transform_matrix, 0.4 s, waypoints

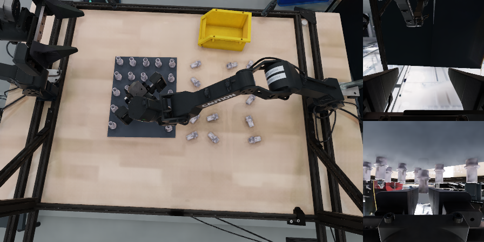R 7 175 57, 59 69 -41, -77 64 -4, 15. L 0 223 362, 0 -100 -4, 100 0 1, 80. Camera -296 -3 768, 28 0 -96, 4 -100 1
right matrix: -0.235 -0.771 0.592 0.007 -0.341 0.636 0.692 0.175 -0.910 -0.039 -0.413 0.057; gripper: 0.015
left matrix: 0.005 1.000 0.002 0.000 0.045 0.002 -0.999 0.223 -0.999 0.005 -0.045 0.362; gripper: 0.080

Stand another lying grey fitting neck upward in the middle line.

right matrix: -0.254 -0.770 0.586 0.007 -0.327 0.638 0.697 0.175 -0.910 -0.015 -0.414 0.035; gripper: 0.000
left matrix: 0.005 1.000 0.002 0.000 0.045 0.002 -0.999 0.223 -0.999 0.005 -0.045 0.361
